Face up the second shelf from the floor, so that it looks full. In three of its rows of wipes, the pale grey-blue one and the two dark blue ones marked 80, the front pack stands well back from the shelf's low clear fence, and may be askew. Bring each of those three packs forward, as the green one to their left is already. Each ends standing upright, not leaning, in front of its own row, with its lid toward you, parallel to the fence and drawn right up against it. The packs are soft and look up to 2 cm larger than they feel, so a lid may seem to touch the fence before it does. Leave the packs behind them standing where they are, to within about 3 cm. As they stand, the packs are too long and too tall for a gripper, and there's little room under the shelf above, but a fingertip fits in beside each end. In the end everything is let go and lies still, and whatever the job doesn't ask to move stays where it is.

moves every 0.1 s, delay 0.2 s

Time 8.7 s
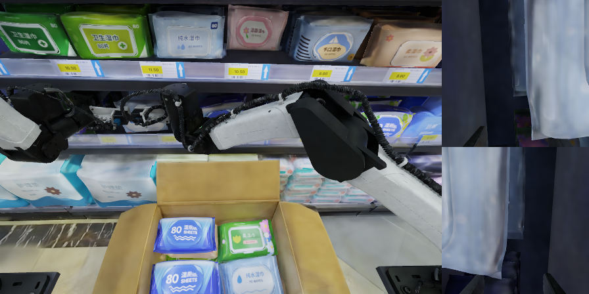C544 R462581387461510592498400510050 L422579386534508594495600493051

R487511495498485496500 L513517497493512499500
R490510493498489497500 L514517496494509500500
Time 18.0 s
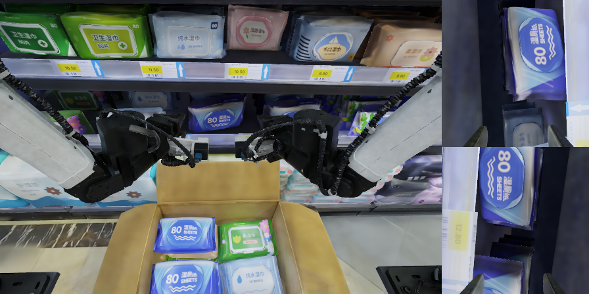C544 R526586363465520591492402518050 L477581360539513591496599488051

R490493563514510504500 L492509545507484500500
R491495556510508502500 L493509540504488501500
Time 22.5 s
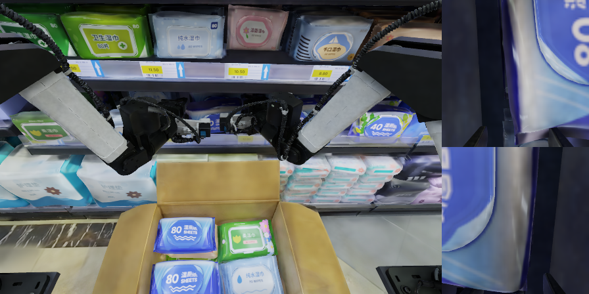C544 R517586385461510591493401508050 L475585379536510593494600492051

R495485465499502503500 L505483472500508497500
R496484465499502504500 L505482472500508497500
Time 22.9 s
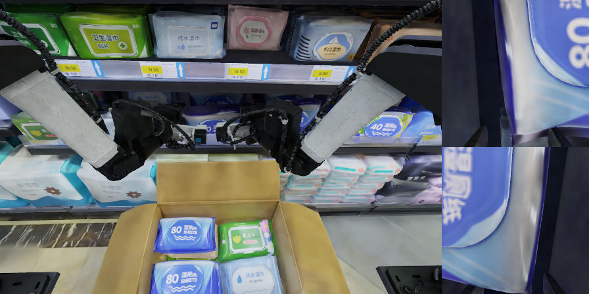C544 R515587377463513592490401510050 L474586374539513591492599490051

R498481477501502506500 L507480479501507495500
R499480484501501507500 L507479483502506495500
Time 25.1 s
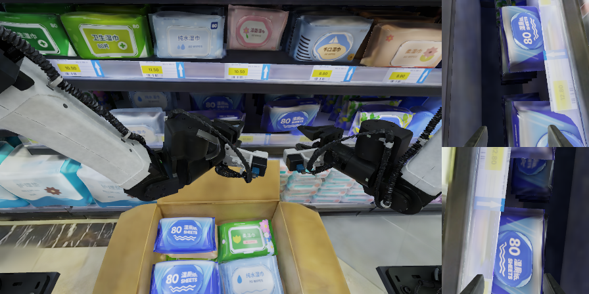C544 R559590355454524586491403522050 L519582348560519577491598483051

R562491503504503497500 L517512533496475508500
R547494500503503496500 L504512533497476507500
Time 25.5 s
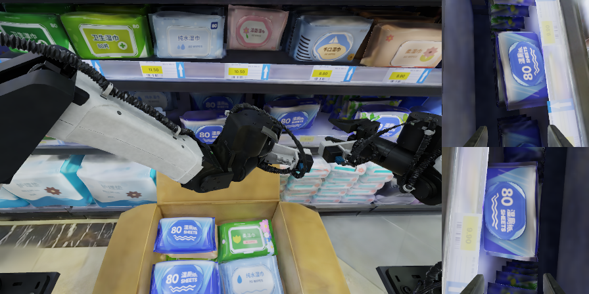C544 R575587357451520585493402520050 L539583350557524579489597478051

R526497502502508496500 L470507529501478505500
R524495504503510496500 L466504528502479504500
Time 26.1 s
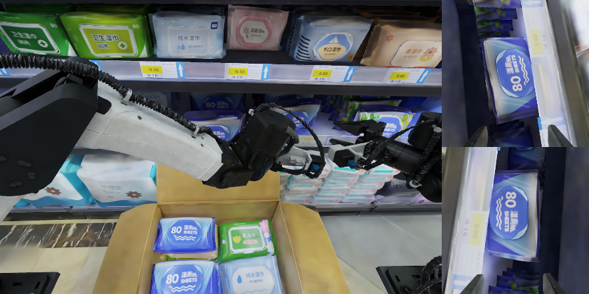C544 R576587356446521581492402520050 L541587350553530579484595474051

R519500505501511497500 L474494522504484501500
R514503503500509498500 L477495519504486501500
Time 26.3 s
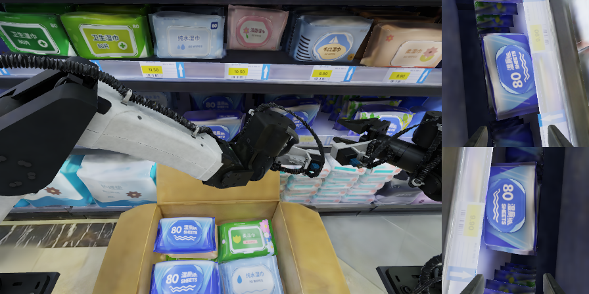C544 R579585356448520583491402518050 L540587351550529581486596474051

R511505501499507499500 L480496516503488501500
R507504500499505499500 L485497511503491501500
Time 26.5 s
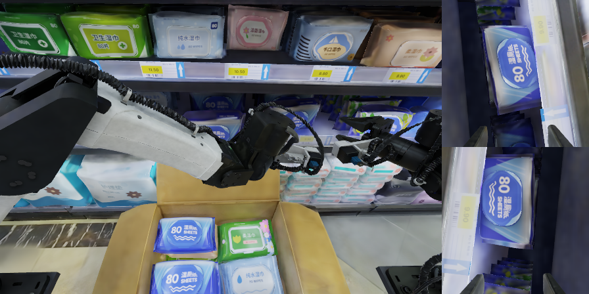C544 R580585357451520585491402518050 L538586354547529584487596475051

R504502500499503499500 L491498505502494501500
R502501500 L495498501501497500500
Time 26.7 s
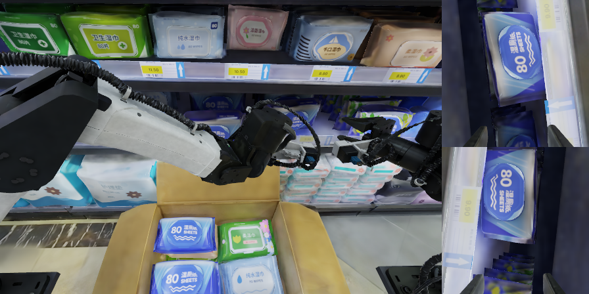C544 R582586357454521586491402519050 L535586356542528586488596475051

L498499500
hold
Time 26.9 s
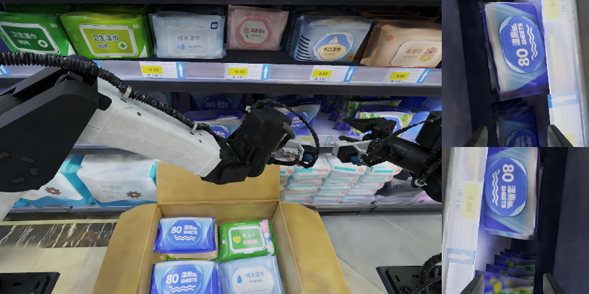C544 R582586357456521587491402519050 L534586357540527588488596476051

hold
hold
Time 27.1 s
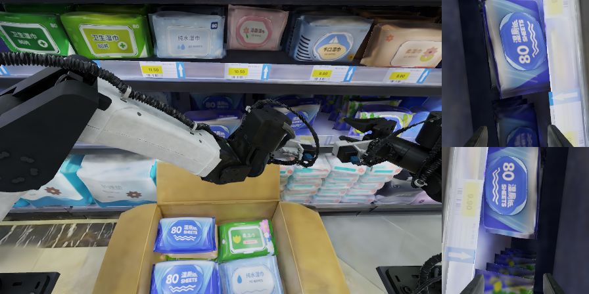C544 R582586357456521587491402519050 L534585357539527588488596476051

hold
hold
hold
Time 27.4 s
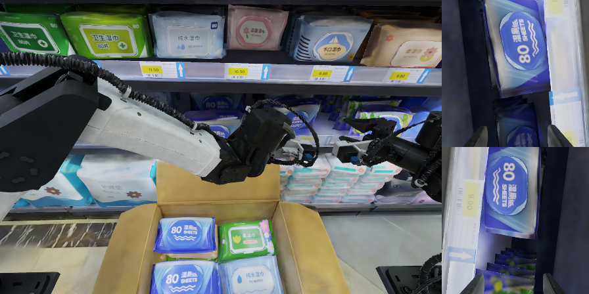C544 R582586357456522587490402519050 L534585357539527588488596476051

hold
hold
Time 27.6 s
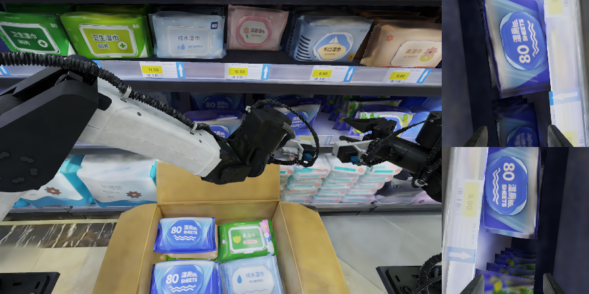C544 R582586357456522587490402519050 L534585357539527588488596476051

hold
R498499514502502501500 L500500510502498499500
R496499528503505501500 L499500522505496499500
R495498547504508502500 L498499538507493498500
R495494560507510503500 L497497552510491497500
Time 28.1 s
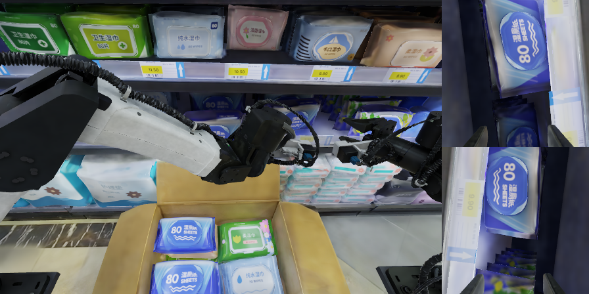C544 R582588359457523587490403520050 L534586357539527588488596476051

R497491565509512504500 L496493557511489497500
R498493563508512505500 L496490556512489496500
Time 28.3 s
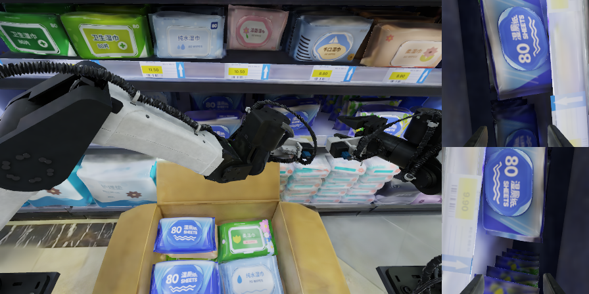C544 R581588367459521589490402519050 L534588364536524590490597478051

R497494556506509505500 L499489548509493498500
R496495549504506504500 L500491541507496499500
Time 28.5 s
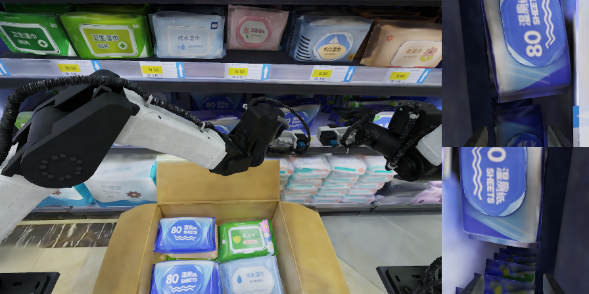C544 R580588377464518592491402516050 L533588374531519593494598482051

R496498537502504504500 L501492531504498501500
R495506528499502503500 L502496524503500502500
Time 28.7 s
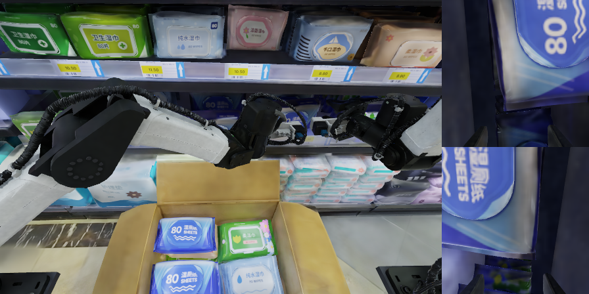C544 R580585386467513594493401512050 L533586380528515595497599485051

R490512515497497503500 L507502514501507504500
R485513507496493503500 L512507507500514505500
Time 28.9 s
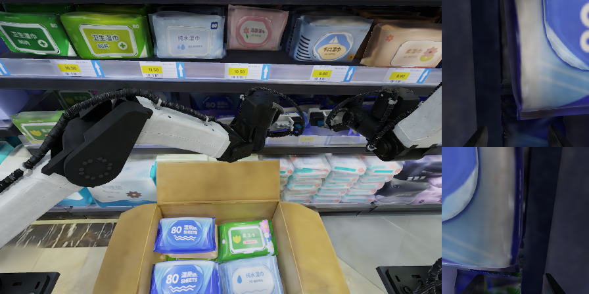C544 R580583389468511594493401510050 L532584384527513595499599487051

R479511502497490503500 L516509503500517505500
R474509500497489503500 L518509502500518505500
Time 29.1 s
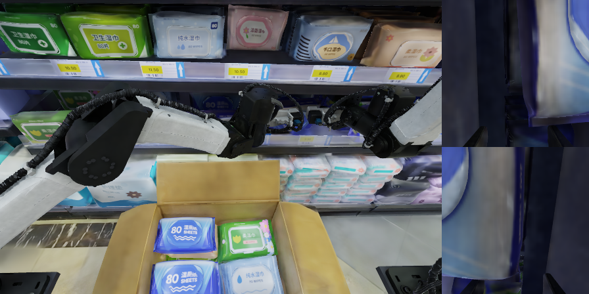C544 R580584391468512594493401511050 L533583386530512595499599488051

R477507501498491503500 L515508501501513504500
R481507502498493502500 L511508500501509504500
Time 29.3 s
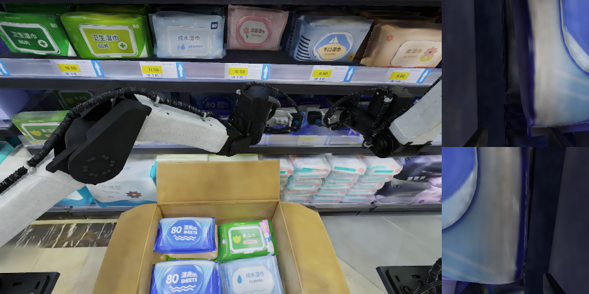C544 R578584391465513593493401511050 L535584387536513592497599487051

R487507503499495502500 L508507499501506503500
R489506503499495502500 L508506499501506503500
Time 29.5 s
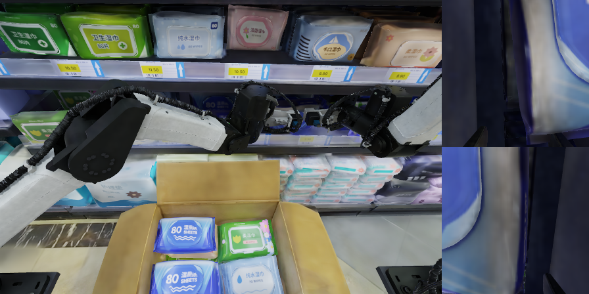C544 R576585390463513592493401512050 L536584387539513591496599487051

R489506503499495502500 L507506499501505503500
R489506503499496502500 L507506499501505503500
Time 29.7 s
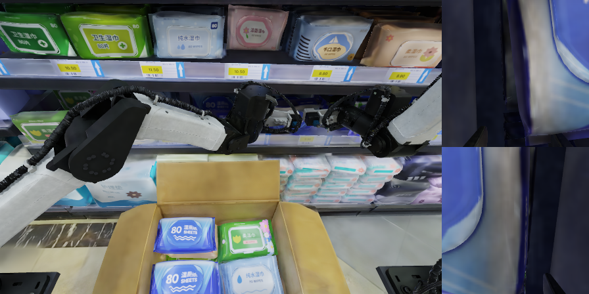C544 R576585390463513592493401512050 L536584387540513591496599487051

R489506502499496502500 L507506498501505502500
R490504500499496502500 L507504497500504501500
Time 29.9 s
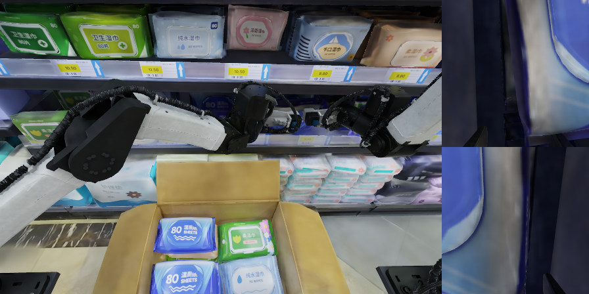C544 R576585391463513592493401512050 L536585387540514591494599488051

R491502499499496502500 L506499498
R491501498500496502500 L505493498
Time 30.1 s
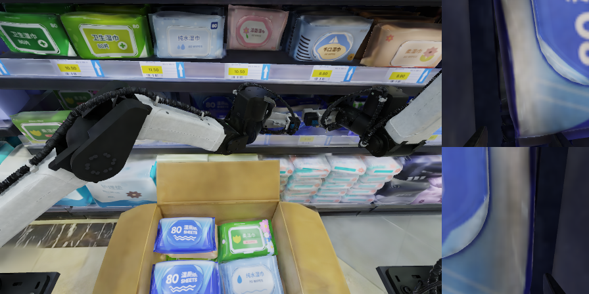C544 R576586392462514592493401512050 L536587388541515590492599487051

R492500498500497502500 L504492498
R493500498500497501500 L504492498
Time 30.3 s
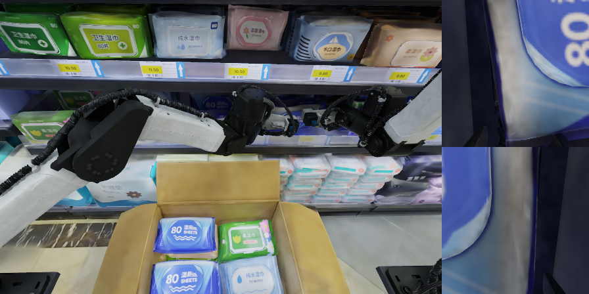C544 R576586392462514591494401512050 L536588388542515590492599487051

R493500497 L504492498
R494500497 L504492498
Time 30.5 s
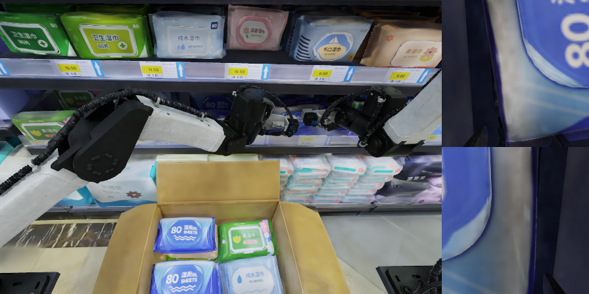C544 R576586392462513591494401512050 L536588388542515590491599487051

R494500498 L504493498
R495500498 L504493498
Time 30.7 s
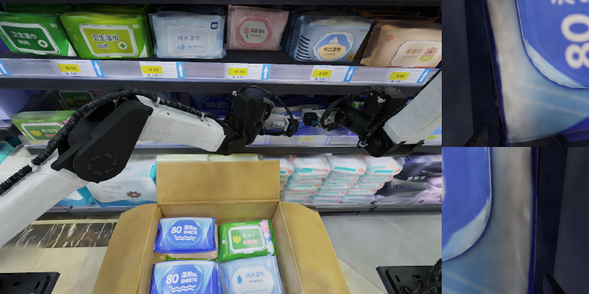C544 R576586392461513591494401512050 L536588388542516590491599487051

R495500498 L503493498
R495500498 L503493498
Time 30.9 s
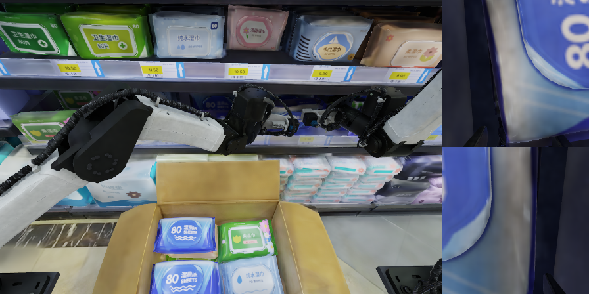C544 R575586392461513591494401512050 L536588388542516590491599487051

R496500498 L503493498
R496500498 L503493498
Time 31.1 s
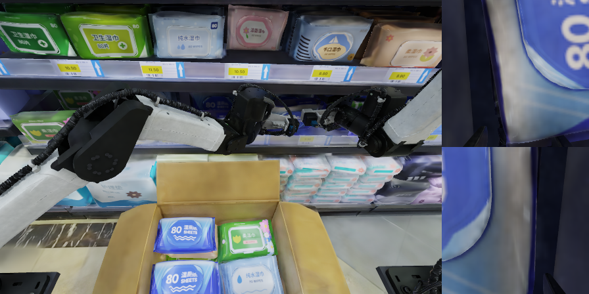C544 R575586392461513591494401512050 L536588388542516590491599487051

R496500498 L503493498
R496500498 L503493498
R497500498 L503493498
R497500498 L503494498
R497500498 L503494498
R497500498 L503494498
R497500498 L503494498
R497500498 L503494498
R497500499 L502494499
R497500498 L503494498
R497500498 L502494499
R497500499 L502494499
R497500498 L502495499
R497500498 L502495499
R497500499 L502495499
R497500498 L502495499
R499496495 L505492494
R500493492 L507489490
R502492484 L508489483500502498500
R502492476 L509489476499503499500
R503492470499499499500 L510489470499504500500
R503491470499499499500 L510490465498505501500
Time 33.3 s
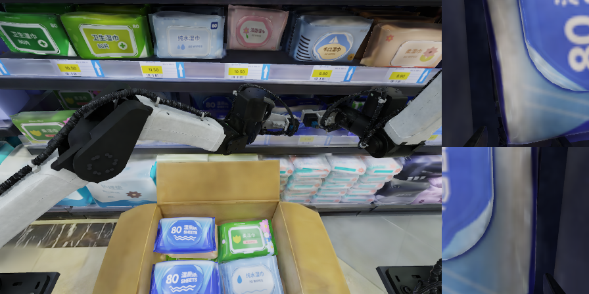C544 R575586390461514591494401513050 L536588388541516590492599487051

R502490471499499499500 L510490463497505501500
R502490472500500499500 L510490464497506501500
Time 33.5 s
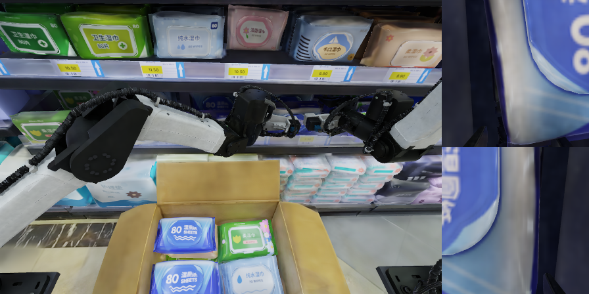C544 R576587386461516591494401515050 L536588385542516589492599486051

R502489472500500498500 L509489464497506501500
R502489472 L509489465497506502500
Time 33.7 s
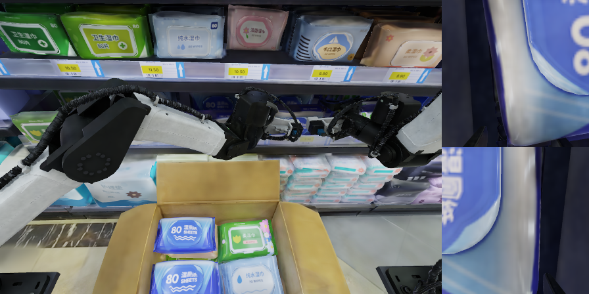C544 R576587380461519590494402518050 L537588381543518588491598485051

R501489477 L508489469498506501500
R500488483503499498500 L506489474498505501500
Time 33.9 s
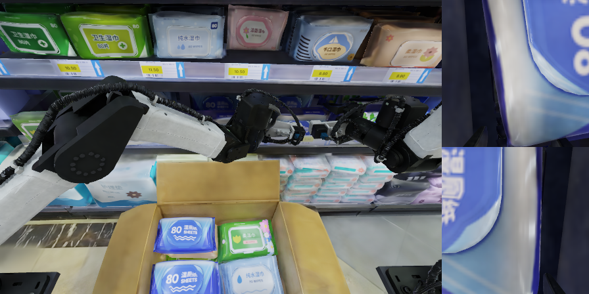C544 R577587377462520590494402519050 L538588378544519588490598484051

R499488488503499499500 L505489479499504501500
R499488490503499499500 L506489480499504501500
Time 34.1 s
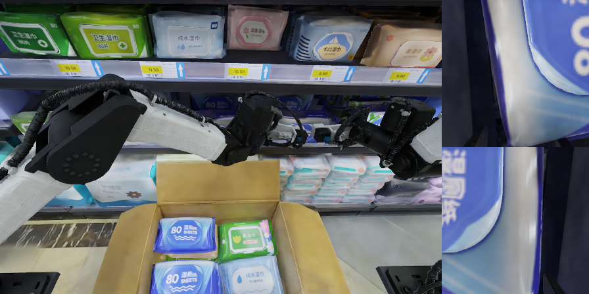C544 R577588373462521590494402520050 L538588375546520587490598483051

R504491493503499499500 L501492483499504501500
R509493496503499499500 L495494485499504501500
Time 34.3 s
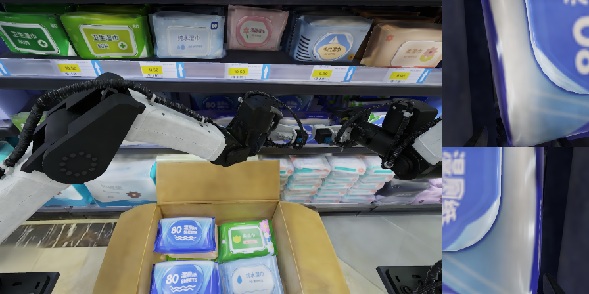C544 R577587372462521590494402520050 L538588375546520587490598483051

R516495499503499499500 L489496488499504501500
R524497502503499498500 L483498493499504501500
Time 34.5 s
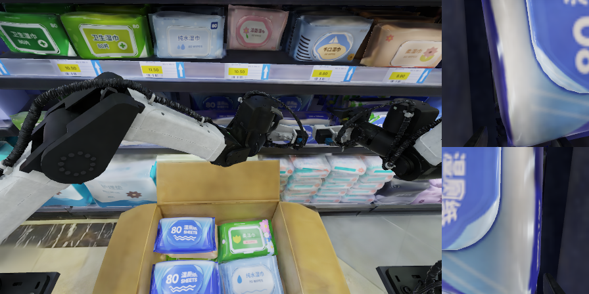C544 R577587372461521590494402520050 L538587374546520586490598483051

R527497497503501498500 L481498490499502502500
R529496493503504497500 L479499487499500503500
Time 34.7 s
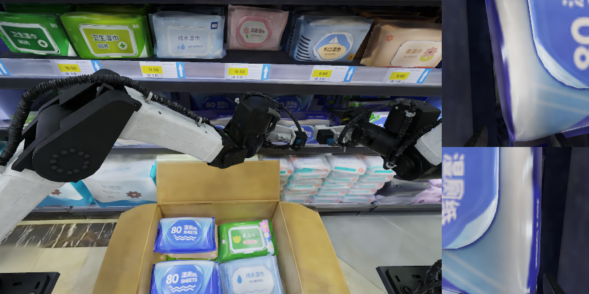C544 R577587372458521589494402520050 L538587372548519585491598483051

R528494482504507496500 L479501479499497505500
R527491472504509495500 L480504473499495507500
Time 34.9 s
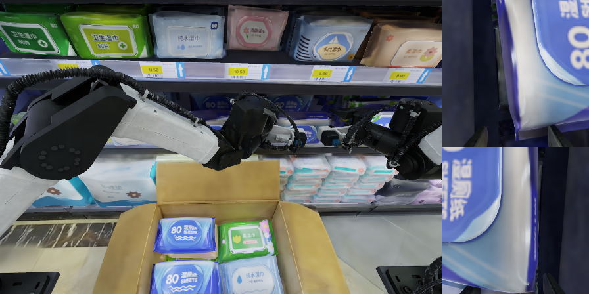C544 R577587370454520586495402520050 L538585370553517583493598484051

R525482470506510495500 L481505472498494509500
R525474476508512494500 L479506477498492510500
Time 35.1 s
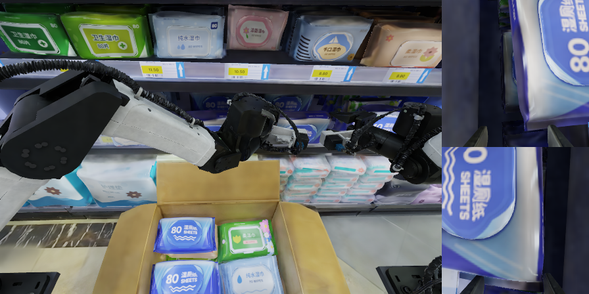C544 R577590364451523584495403524050 L539582363557515581496599485051

R527470487508514494540 L471503494498488512540
R528472493505514494540 L465501508498485513540
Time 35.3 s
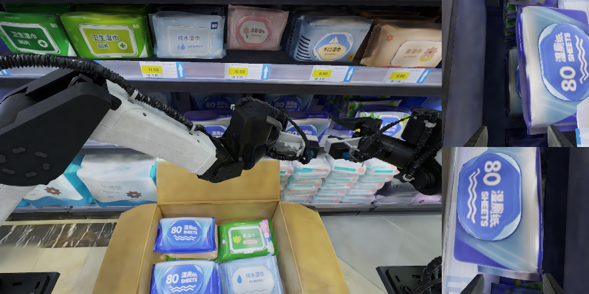C544 R577587359449521583495403522050 L542579355561514578497599485051

R530484500502515494525 L461510518498484514525
R530499503498516494505 L459521523497483516505
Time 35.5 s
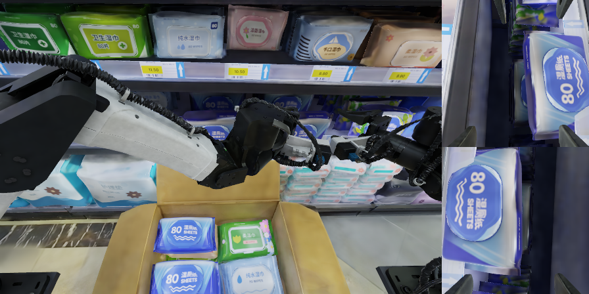C544 R576579356448515584495401515089 L545573349564511576500599486089

R531511505496516494500 L461533522497484519500
R531511506497516494500 L461539522496484520500
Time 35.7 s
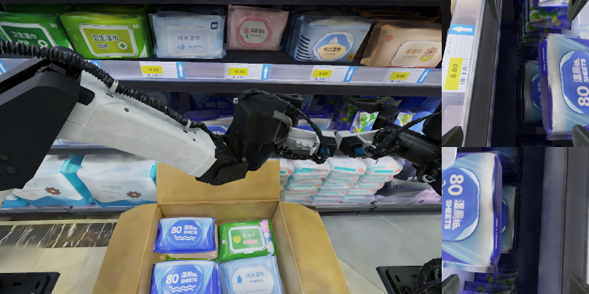C544 R576576355448514584495401514093 L544568350564508577504599486093

R532505507500516494500 L462540522496484520500
R532503508501516494500 L462540522496485520500
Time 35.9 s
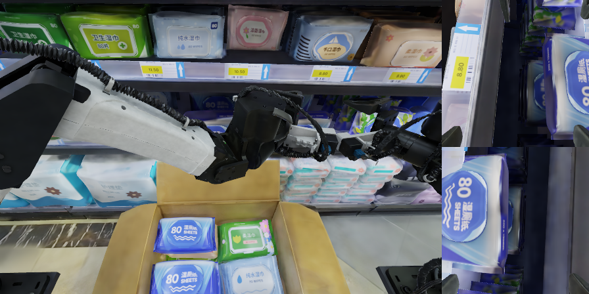C544 R575577354447517583495402517093 L544568350563508577504599486094

R530501507501515494500 L465536520497486519500
R525500507501514495500 L471527517498488516500
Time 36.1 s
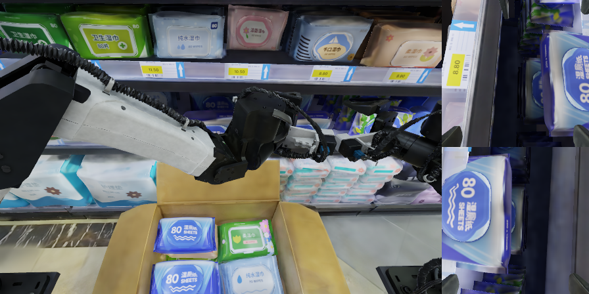C544 R576578354448518583495402518093 L543570350562510578502599486094

R519501506501511496500 L477517516499490512500
R514503505500509498500 L484510511499493509500
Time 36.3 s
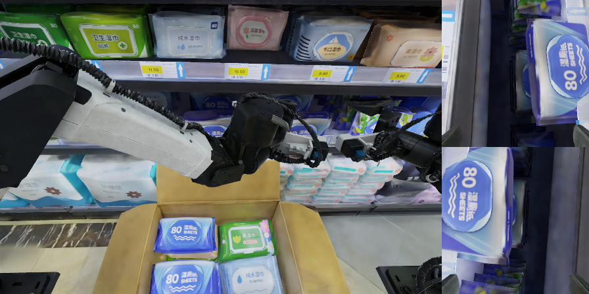C544 R579578355452518586493402517093 L539576351557516580495599484094

R510503504500506499500 L490507505500496506500
R506501503500504500500 L496506500500498504500
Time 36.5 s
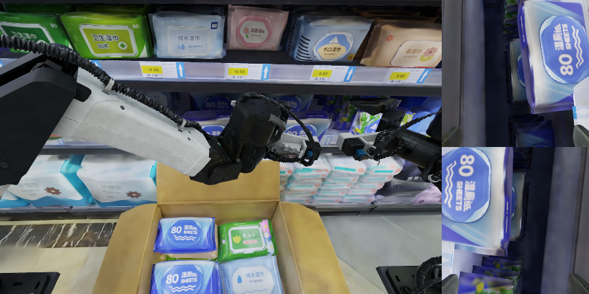C544 R581578355456519588492402517093 L536577354552519583492598483094

R503500502 L499506499
L501504498
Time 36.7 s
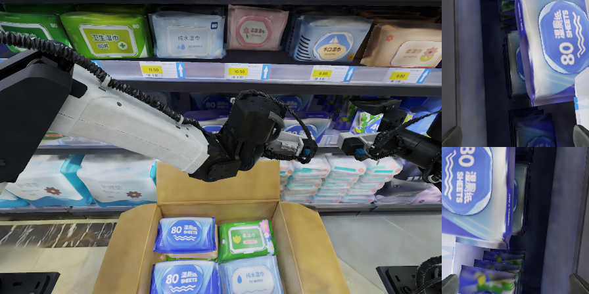C544 R582578356459519589492402517093 L535577355550520584489598483094

L502503498
L503502498
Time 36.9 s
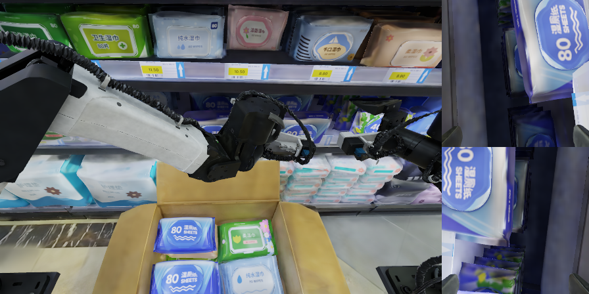C544 R583578356460519589492402517093 L534577355550520584489598483094

R499498501 L503502498
R499497501 L503502498
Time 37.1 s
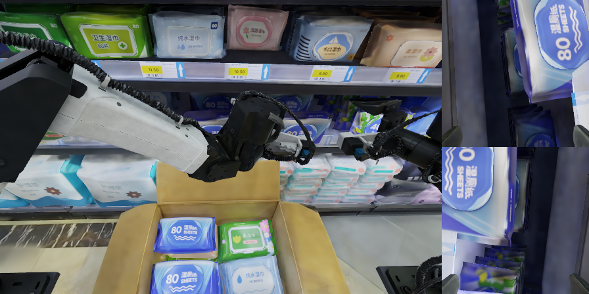C544 R583579356460520589492402518093 L534578355550520584488598483094

R499497501 L502502499
R499497501 L502502499
